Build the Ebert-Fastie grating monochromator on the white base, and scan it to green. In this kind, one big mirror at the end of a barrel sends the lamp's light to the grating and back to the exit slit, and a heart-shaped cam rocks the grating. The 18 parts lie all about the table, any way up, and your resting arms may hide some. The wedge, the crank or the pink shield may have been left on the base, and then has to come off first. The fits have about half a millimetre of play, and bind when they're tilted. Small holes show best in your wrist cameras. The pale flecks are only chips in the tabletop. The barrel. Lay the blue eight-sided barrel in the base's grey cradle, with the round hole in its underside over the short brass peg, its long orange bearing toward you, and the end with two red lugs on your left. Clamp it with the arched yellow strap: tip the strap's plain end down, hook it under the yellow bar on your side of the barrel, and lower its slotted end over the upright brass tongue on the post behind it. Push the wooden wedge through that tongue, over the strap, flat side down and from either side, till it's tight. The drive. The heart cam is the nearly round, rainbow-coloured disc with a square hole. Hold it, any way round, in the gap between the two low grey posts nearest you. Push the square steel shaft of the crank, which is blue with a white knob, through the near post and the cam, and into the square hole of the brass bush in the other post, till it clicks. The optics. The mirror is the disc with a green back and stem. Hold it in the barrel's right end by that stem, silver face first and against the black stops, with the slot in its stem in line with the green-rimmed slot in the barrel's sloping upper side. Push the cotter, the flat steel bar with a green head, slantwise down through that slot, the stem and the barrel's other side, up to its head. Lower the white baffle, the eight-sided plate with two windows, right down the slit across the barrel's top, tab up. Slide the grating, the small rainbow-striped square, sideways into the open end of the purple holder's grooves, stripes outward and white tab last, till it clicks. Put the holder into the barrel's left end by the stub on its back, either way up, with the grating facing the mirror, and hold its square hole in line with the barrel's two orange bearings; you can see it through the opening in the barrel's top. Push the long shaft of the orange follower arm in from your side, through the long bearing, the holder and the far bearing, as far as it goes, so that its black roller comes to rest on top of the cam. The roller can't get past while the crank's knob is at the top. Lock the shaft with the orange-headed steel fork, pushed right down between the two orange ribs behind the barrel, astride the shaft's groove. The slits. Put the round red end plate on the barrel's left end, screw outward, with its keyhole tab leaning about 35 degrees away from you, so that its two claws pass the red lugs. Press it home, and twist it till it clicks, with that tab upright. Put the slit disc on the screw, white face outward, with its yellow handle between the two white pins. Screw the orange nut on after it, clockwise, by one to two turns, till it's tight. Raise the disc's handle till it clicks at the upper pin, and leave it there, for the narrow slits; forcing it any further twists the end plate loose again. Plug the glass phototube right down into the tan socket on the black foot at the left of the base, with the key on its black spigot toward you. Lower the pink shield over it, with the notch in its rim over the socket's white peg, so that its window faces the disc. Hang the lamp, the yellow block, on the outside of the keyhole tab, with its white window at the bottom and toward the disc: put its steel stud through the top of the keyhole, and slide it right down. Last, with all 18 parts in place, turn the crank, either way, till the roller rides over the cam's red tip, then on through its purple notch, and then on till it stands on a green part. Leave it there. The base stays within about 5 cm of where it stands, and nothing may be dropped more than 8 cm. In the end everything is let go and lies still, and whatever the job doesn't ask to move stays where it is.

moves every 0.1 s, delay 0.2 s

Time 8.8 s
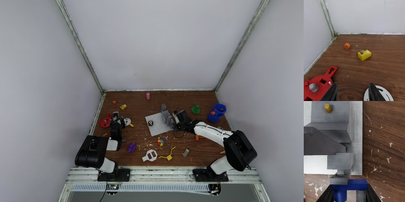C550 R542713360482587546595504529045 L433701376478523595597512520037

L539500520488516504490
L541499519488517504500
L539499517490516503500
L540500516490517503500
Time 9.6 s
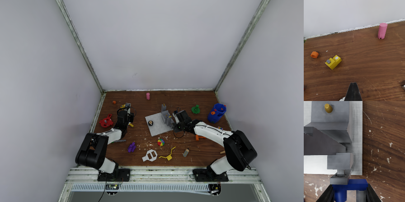C550 R542713360482587546595504530045 L455698389505540591598516488000

L540502508490517503500
L543500506490518503500
L545501503490518503500
L542500502491517502500
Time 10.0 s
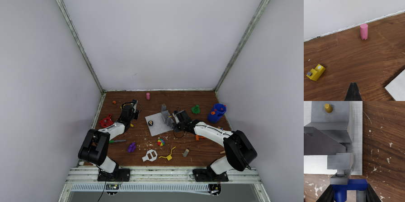C550 R542713360482587546595504530045 L467697393518548586594517471000

L544499501491518502500
L545500499490518502500
L541499498491517502500
L543499495491518501500
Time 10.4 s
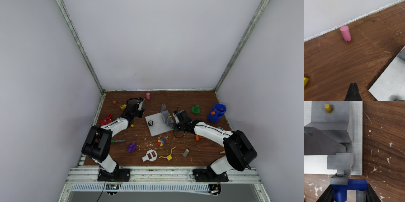C550 R542713360482587546595504530045 L479696394530555578588515455000

L544501492490519501500
L541501493491517501500
L543501490491518501500
L544501487491519501500
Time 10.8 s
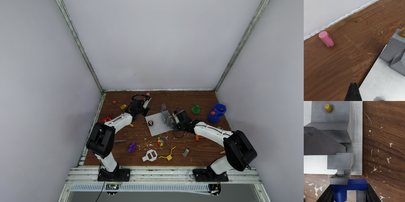C550 R542713360482587546595504530045 L491695394542561568580511441000

L540501488492517501500
L542501485491518500500
L543502482490519500500
L532502486492515500500
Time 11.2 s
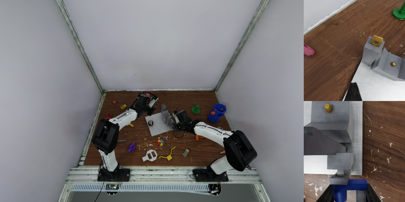C550 R542713360482587546595504530045 L503695392551565556569507428000

L528503485493514500500
L525504485493513500500
L528504486494513500500
L531504485494514499500
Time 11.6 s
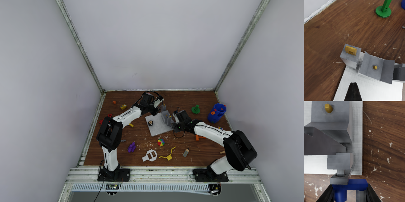C550 R542713360482587546595504530045 L513695389558569544559501419000

L529508483494513499500
L525510485494512499500
L518510488495509499500
L513510492497507499500
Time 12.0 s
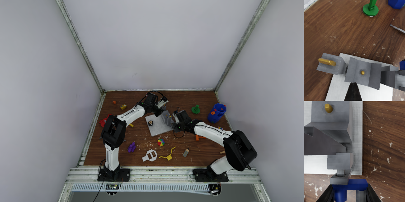C550 R542713360482587546595504530045 L520697386562571534550497414000

L509509495499505499500
L507509497499504499500
L507510497500503499500
L506513497500503499500
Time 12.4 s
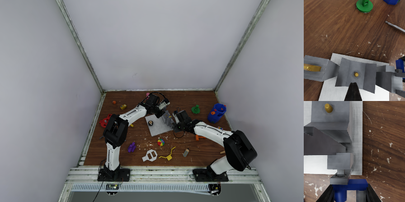C550 R542713360482587546595504530045 L522700384564572529547494412000

L506514496500503499500
L506514497500503499500
L506511498500503499500
L506508498500503499500
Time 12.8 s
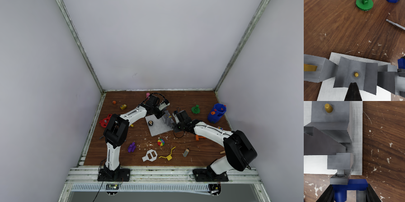C550 R542713360482587546595504530045 L522703384564572529546494412000

L506506498500503499500
L506505497500503499500
L506505497499503499500
L505505496
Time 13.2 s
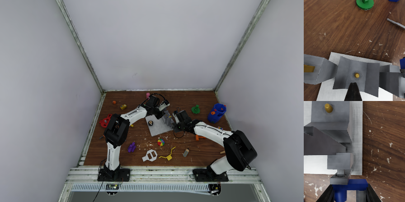C550 R542713360482587546595504530045 L523704384564571529546494412000

L504503497
L504502497
L504502497
L504502497
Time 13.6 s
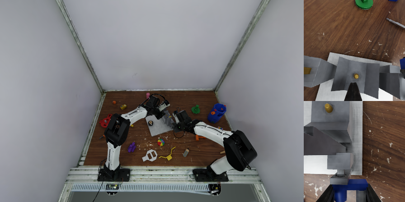C550 R542713360482587546595504530045 L523705384564571528546494411000

L504502497
L504502497
L503502498
L502501499
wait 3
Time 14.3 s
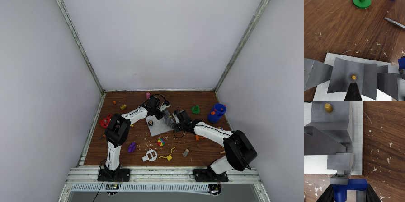C550 R542713360482587546595504530045 L524705383565571526544493411000

L500502501
L500505501
L500509500
L500512499
L499513499
L500512500
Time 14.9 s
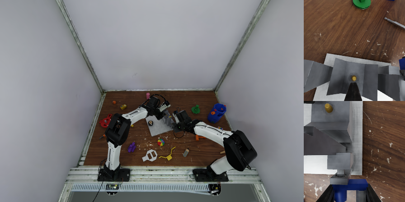C550 R542713360482587546595504530045 L524706383565571527544493410000

L500508500
L500507500
L500508500
L500508499
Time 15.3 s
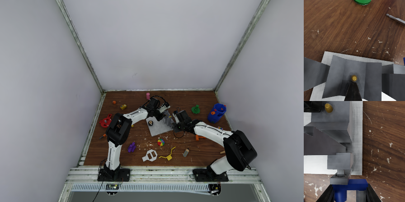C550 R542713360482587546595504530045 L524709383565571526544493410000

L499511498
L498514497
L498515497
L497515496498500502500
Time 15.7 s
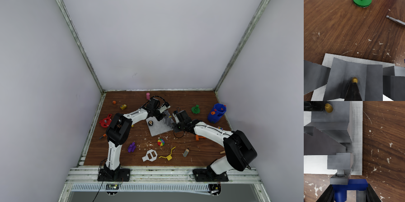C550 R542713360482587546595504530045 L525709384566569528544494410000

L496515496497499503500
L496515496497499503500
L496515496497499503500
L496515496497499503500
L496515496497499503500
L496514496497499503500
L496514496497499503500
L496514496497499503500
L496514496497499503500
L496514496497499503500
L496515496497499503500
L496514496497499503500
R501500498 L496515496497499503500
R501500495499501500490 L496514496497499503500
R502500493498502499490 L496514496497499503500
R503500491497502499490 L496515496497499503500
R504500492497503499490 L496514496497499503500
R504500492497502499490 L496514496497499503500
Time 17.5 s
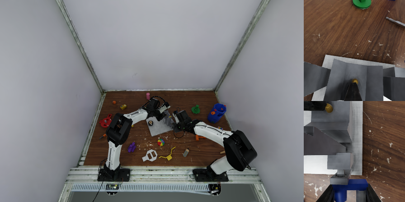C550 R542713360482587546595504530045 L525709384567568528543494410000

R504499493497502500490 L496514496497499503500
R504499493498502500490 L496514496497499503500
R503499493498502500490 L496514496497499503500
R503499493498502500490 L496514496497499503500
R504500492497502500490 L496514496497499503500
R504500492497502500490 L496514496497499503500
R504500492497502500490 L496514496497499503500
R504500492497502500490 L496514496497499503500
R504500492497502500490 L496514496497499503500
R503499493498502500490 L496514496497499503500
R503499493 L496515496497499503500
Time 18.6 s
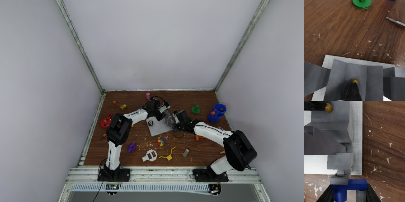C550 R542713360482587547595504530045 L525709384567568528543494410000

R503499494 L496515496497499503500
R503499495 L496514496497499503500
R503499495 L496514496497499504500
R503499495 L496514496497499504500
